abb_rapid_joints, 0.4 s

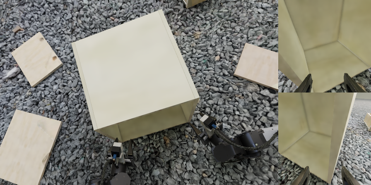R joints 91 24 30 -39 63 30, 146 -164 235, 88 40 -24, 41 -91 0, 55. L joints -85 29 26 -24 -58 -23, 158 141 235, 89 -39 -24, -41 -91 0, 55. Camera -7 -4 1191, 34 2 -94, -30 -95 -13
T_ROB_R: MoveAbsJ [91.2,23.9,29.7,-38.5,62.9,29.7], vmax, fine, tool0;
T_ROB_R: g_MoveTo 55.2;
T_ROB_L: MoveAbsJ [-85.0,29.2,26.4,-24.3,-58.0,-23.3], vmax, fine, tool0;
T_ROB_L: g_MoveTo 55.0;

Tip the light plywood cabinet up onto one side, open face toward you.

Stop;
